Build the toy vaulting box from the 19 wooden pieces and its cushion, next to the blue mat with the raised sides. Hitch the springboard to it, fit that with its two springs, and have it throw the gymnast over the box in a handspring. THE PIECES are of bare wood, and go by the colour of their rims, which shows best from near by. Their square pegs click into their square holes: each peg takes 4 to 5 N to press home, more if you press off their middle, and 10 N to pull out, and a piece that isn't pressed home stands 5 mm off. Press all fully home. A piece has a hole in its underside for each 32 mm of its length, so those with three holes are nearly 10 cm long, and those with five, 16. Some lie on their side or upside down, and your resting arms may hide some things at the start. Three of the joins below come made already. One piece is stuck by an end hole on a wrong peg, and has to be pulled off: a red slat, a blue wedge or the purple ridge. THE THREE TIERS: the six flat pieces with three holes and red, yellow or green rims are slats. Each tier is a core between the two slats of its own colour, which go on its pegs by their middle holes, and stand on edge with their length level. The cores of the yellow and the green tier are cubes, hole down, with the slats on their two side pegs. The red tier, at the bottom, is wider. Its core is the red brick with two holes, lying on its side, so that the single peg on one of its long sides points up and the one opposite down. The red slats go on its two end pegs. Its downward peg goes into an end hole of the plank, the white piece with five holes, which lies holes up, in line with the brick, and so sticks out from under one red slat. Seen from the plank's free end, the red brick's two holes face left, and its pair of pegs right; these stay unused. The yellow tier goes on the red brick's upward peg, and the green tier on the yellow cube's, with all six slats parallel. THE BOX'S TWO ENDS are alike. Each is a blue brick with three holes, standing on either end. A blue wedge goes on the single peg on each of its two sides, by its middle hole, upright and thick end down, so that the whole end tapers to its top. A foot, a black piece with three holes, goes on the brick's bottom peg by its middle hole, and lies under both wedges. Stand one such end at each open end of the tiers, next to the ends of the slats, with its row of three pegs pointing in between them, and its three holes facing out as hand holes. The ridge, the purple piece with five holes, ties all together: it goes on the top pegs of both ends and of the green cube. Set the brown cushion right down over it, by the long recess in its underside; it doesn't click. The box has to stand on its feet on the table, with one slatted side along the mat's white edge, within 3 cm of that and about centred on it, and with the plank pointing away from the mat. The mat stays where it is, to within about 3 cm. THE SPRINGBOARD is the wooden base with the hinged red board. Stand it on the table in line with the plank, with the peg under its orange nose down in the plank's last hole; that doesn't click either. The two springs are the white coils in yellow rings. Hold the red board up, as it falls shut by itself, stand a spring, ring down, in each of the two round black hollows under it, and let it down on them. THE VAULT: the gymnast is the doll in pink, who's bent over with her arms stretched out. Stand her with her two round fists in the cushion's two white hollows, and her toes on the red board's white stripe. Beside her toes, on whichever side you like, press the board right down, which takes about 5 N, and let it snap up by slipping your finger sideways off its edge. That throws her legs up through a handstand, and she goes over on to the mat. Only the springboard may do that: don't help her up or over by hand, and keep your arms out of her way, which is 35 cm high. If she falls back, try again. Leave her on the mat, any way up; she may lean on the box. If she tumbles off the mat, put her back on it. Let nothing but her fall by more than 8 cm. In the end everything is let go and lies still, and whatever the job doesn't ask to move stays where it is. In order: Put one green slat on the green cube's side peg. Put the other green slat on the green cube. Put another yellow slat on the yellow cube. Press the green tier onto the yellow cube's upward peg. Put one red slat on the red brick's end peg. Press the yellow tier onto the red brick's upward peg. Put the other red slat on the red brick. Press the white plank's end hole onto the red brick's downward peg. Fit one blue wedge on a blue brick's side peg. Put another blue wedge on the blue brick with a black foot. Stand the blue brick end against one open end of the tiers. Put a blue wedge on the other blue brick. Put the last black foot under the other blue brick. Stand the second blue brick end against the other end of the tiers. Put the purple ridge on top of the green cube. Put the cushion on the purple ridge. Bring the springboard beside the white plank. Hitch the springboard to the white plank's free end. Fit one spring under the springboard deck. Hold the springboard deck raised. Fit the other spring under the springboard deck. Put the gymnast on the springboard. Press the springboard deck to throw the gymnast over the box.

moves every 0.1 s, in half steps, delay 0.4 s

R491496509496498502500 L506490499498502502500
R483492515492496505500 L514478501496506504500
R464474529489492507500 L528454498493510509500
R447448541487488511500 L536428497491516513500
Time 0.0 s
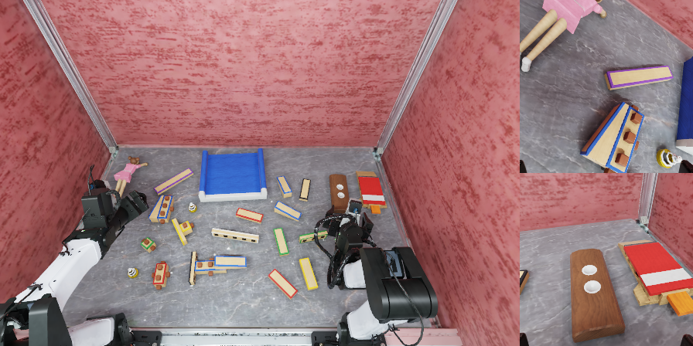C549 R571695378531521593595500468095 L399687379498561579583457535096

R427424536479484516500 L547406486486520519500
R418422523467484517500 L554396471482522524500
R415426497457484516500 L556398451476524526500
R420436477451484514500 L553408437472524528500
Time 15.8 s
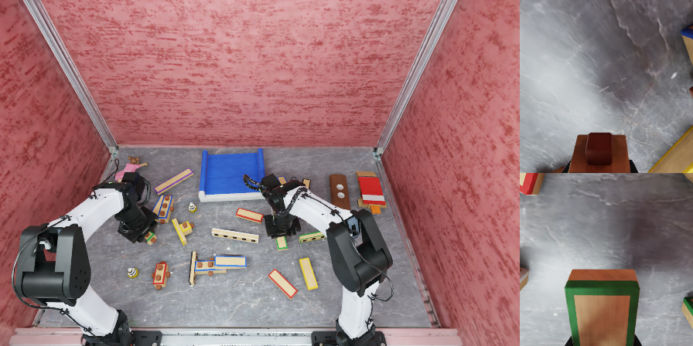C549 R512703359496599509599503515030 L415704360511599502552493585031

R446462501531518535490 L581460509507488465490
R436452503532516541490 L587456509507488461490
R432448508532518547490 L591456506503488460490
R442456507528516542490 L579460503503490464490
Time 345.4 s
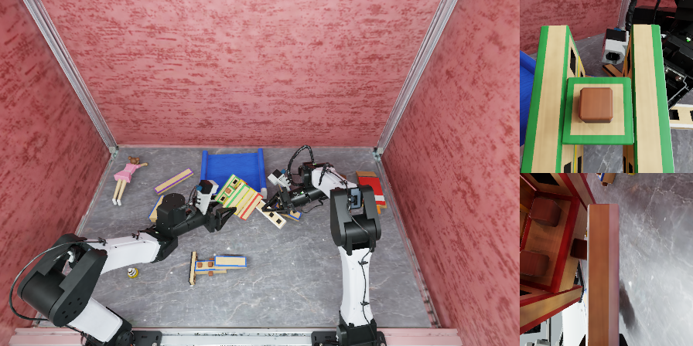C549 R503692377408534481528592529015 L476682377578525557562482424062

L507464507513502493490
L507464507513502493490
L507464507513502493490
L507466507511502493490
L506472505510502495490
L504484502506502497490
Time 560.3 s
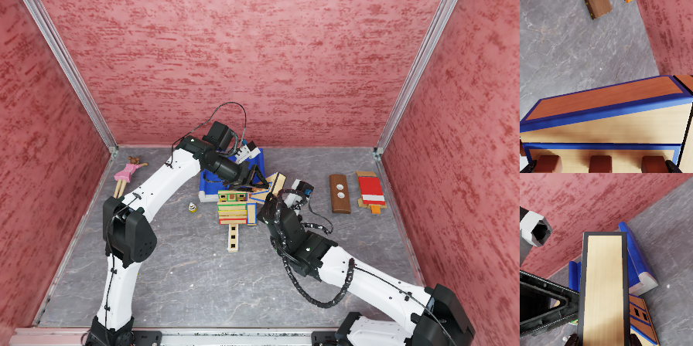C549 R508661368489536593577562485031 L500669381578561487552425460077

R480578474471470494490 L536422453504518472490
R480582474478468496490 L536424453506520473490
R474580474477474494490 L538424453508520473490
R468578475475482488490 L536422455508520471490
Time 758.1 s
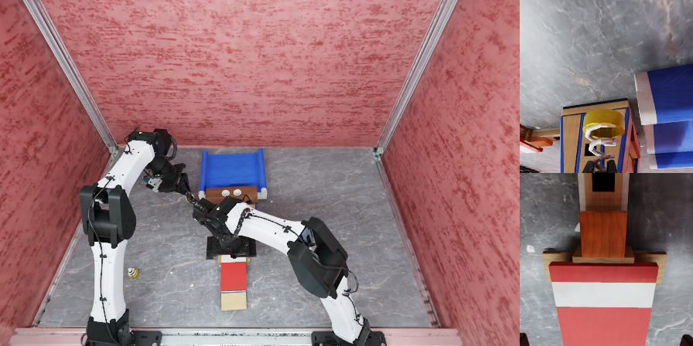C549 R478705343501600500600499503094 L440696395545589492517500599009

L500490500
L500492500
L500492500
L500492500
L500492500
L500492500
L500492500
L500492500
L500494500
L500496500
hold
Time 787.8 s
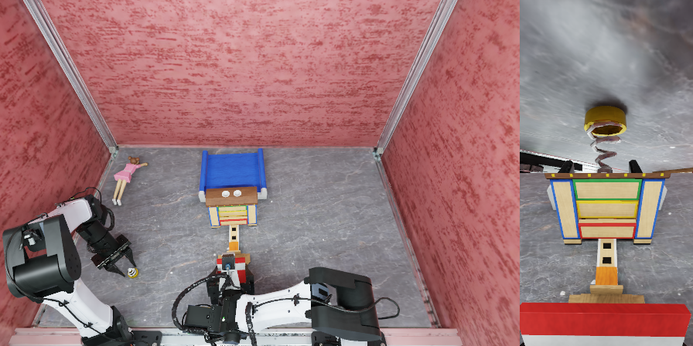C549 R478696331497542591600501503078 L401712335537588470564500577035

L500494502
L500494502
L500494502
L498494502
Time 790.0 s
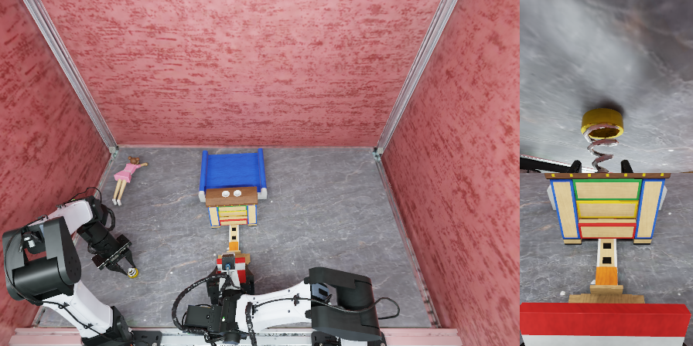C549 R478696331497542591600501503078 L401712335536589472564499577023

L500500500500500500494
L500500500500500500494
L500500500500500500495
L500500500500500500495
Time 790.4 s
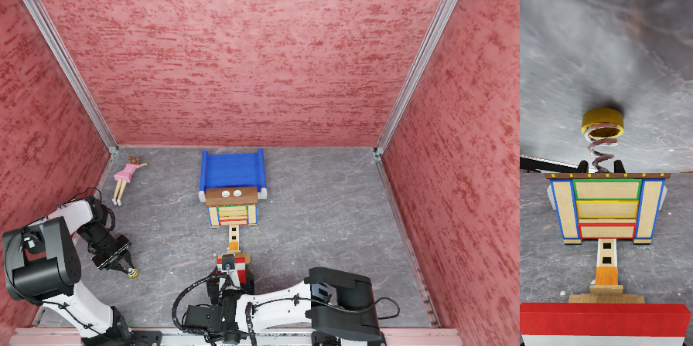C549 R478696331497542591600501503078 L401712335536589472564499577015

L500500500500500500495
L500500500500500500495
L500500500500500500507
hold
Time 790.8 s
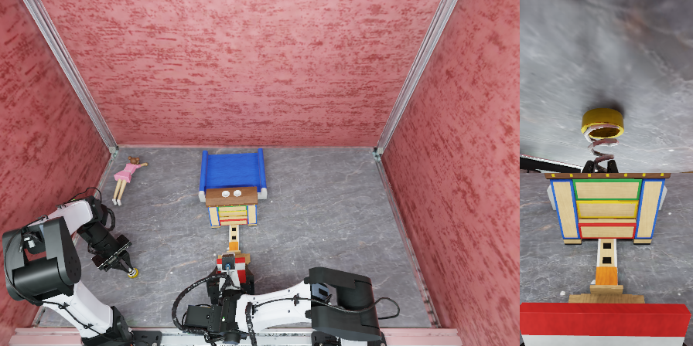C549 R478696331497542591600501503078 L401712335536589472564499577009

hold
hold
hold
L500486500
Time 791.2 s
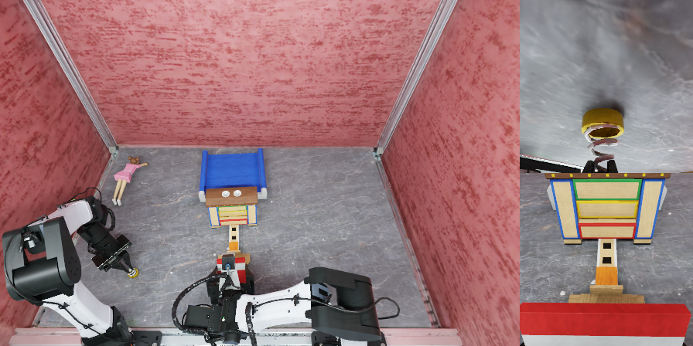C549 R478696331497542591600501503078 L401712335536589472564499577009

L500472500
L502442498
L506418497500504500500
L532406477498518500500
L562406453494530499500
L576434429490540499500
L574460423490540499500
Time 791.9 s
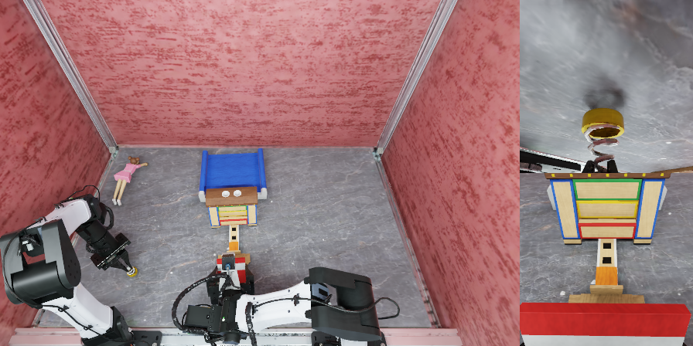C549 R478696331497542591600501503078 L401706336535590474564498577009

L553484435490532499500
L558498447488528501500
L567504462492526501500
L572504470494526501500
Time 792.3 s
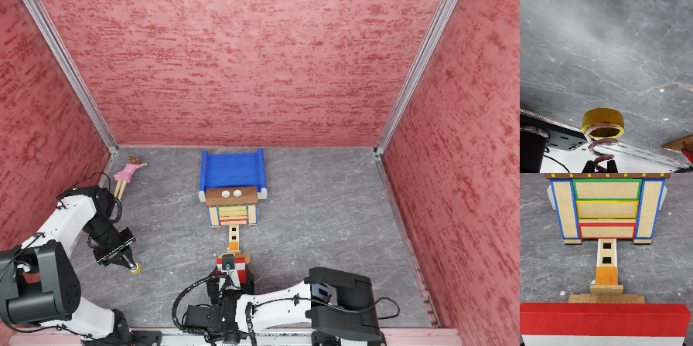C549 R478696331497542591600501503078 L411694330528591470578496562009

L577502489496518498500
L581500513498510498500
L589498529498506498500
L569498532
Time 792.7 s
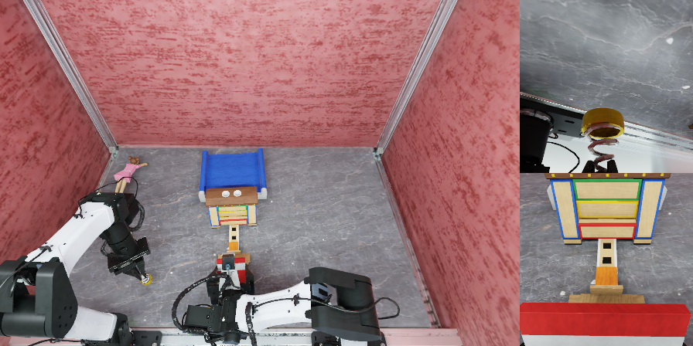C549 R478696331497542591600501503078 L422695322520590461589500545009

L568496538500500496500
L570492542498502496500
L584490549498506496500
L567492534498504496500
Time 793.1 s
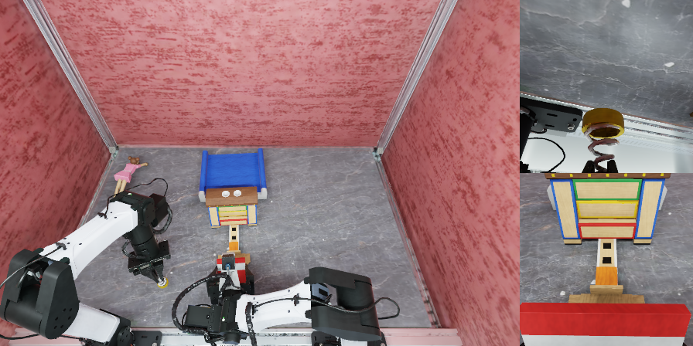C549 R478696331497542591600501503078 L434695323515590459593501536009

L559496527496504496500
L556498525496504498500
L567500534494508499500
L571500532494510499500
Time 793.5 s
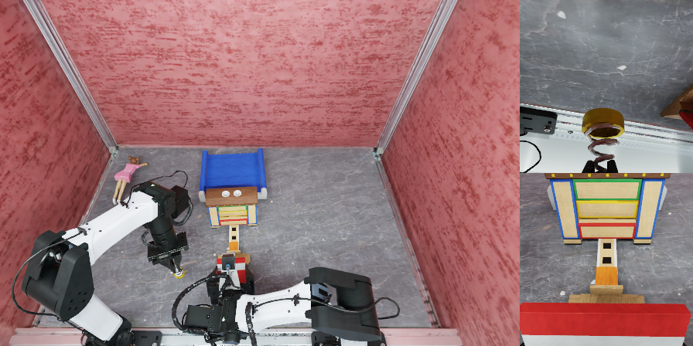C549 R478696331497542591600501503078 L444694330514590460595500532009

L568508524492508499500
L565516514492508499500
L565522508492508499500
L563524509492506499500
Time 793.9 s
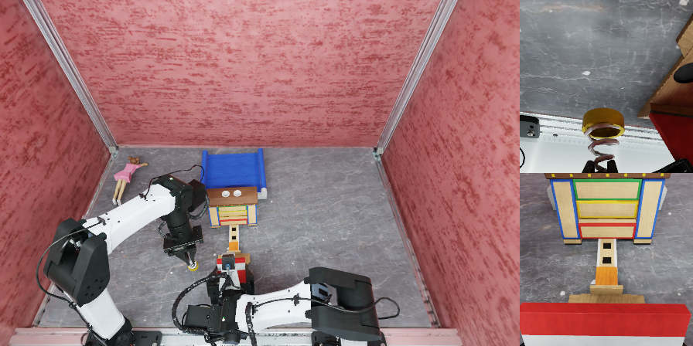C549 R478696331497542591600501503078 L453694335512591460596499527009

L549518508494504499500
L541520507
L534524503
L534526503
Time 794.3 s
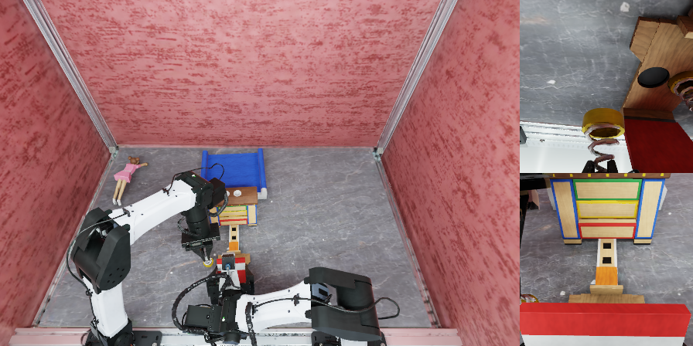C549 R478696331497542591600501503078 L463696337509590458598500521009

L534528503498500496500
L530524503
L526520504
L522522502
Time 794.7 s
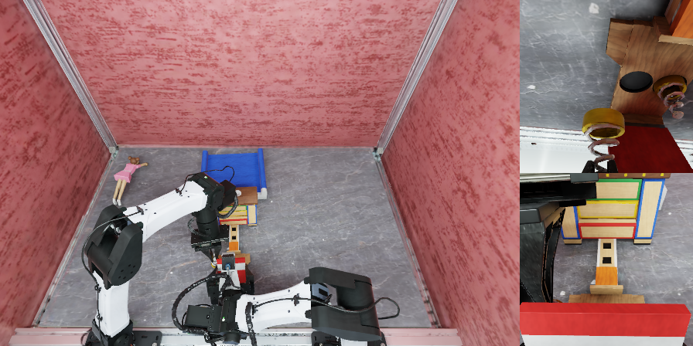C549 R478696331497542591600501503078 L467699337508590457598500520009

L520524500
L520528498
L516526497494500501500
L512522495492500501500
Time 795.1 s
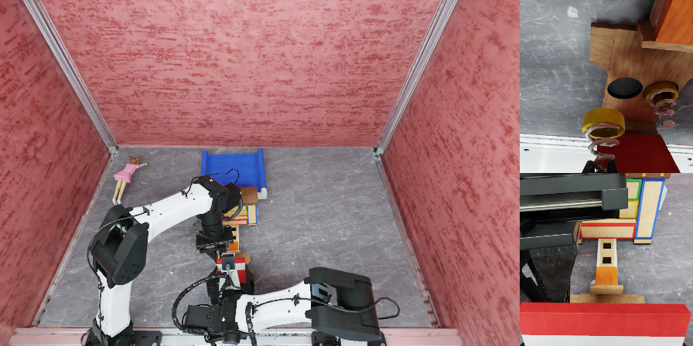C549 R478696331497542591600501503078 L470701337509590458598499519009

L510518497492500501500
L508514497494498499500
L510512499
L508510499
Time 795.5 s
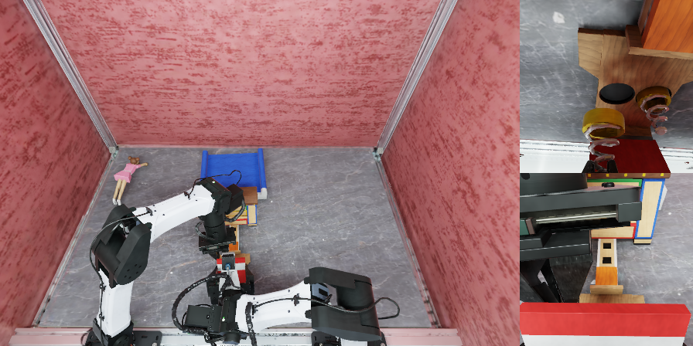C549 R478696331497542591600501503078 L471703337509590458598499519009

L508510497
L508510497
L508510497
L508510497
L508510497
L506510499
L504510500
L504504500
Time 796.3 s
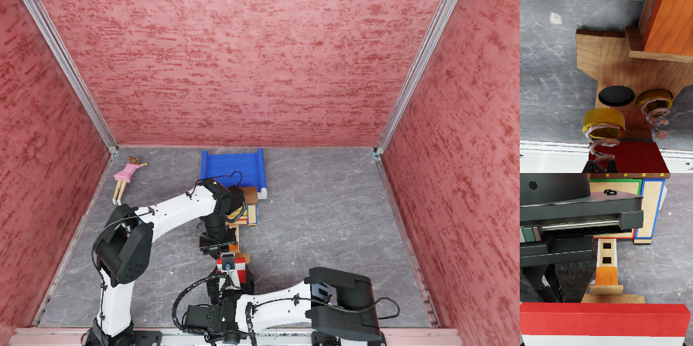C549 R478696331497542591600501503078 L471703337509590458598499519009

hold
hold
hold
L504506500
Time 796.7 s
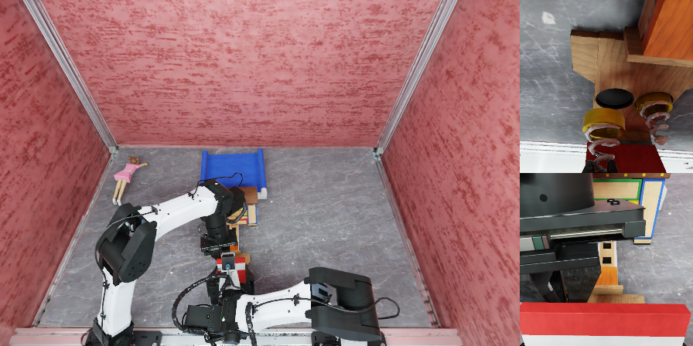C549 R478696331497542591600501503078 L472704337509589456598499519009

L508512497500500502500
L510516495
L509518493
L507518493
L505518494500500504500
L505518494
L504516496
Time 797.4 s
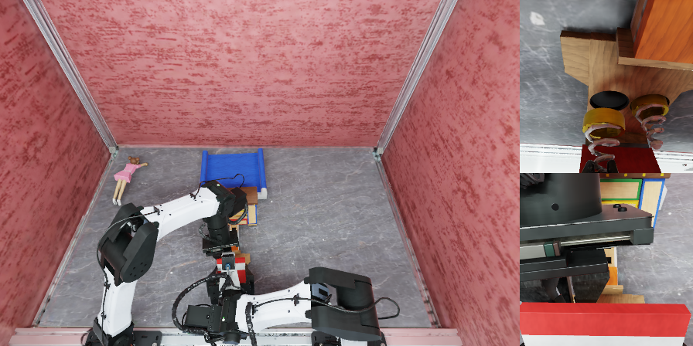C549 R478696331497542591600501503078 L474706336509589456598499519009

L500514496
L498510498
L498508498
L498506500
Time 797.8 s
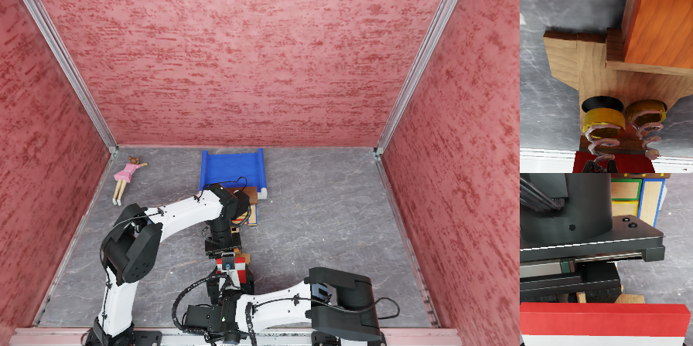C549 R478696331497542591600501503078 L475708335509589456598500519009

L498506498
L496504498
L496504498
L496504498
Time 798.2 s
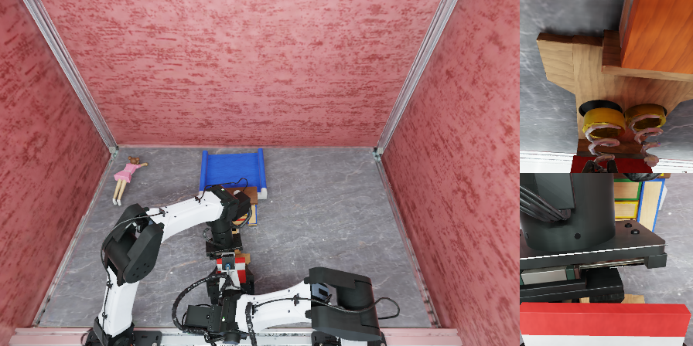C549 R478696331497542591600501503078 L475709335509589456598500520009

L496504498
L496504498
L496504498
L496504498
L498504500
hold
hold
hold
hold
hold
hold
L498500502
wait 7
L498500500500500502500
hold
hold
hold
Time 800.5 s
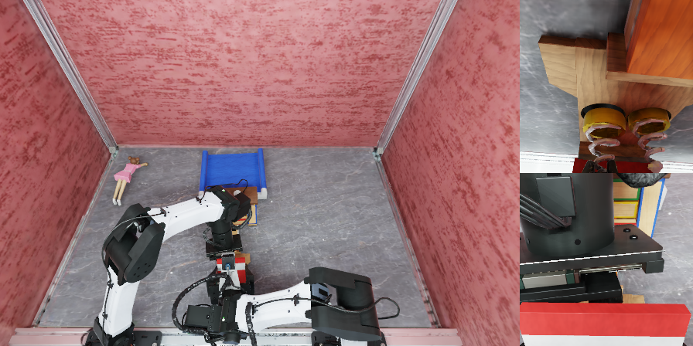C549 R478696331497542591600501503078 L475709335507589456598501519009

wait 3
L500502500
L500504500496500502500
L500506500
L500504500
L500502500
hold
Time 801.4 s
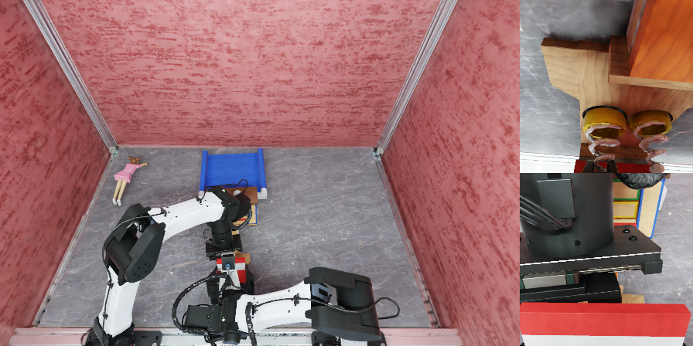C549 R478696331497542591600501503078 L474710335507589456598502519009

hold
hold
hold
hold
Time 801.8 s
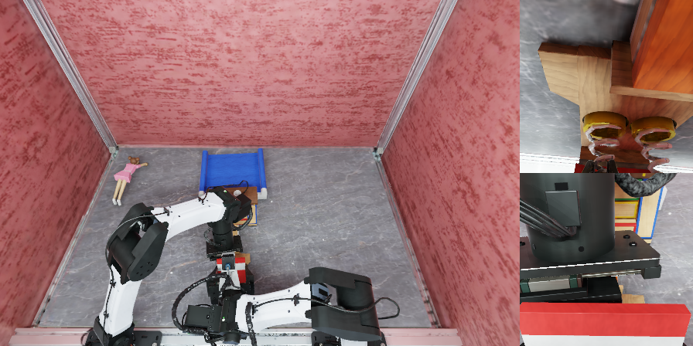C549 R478696331497542591600501503078 L474711335506589455598503519009

L500500500500500500519
L500500500500500500519
L500500500500500500511
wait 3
L498490502
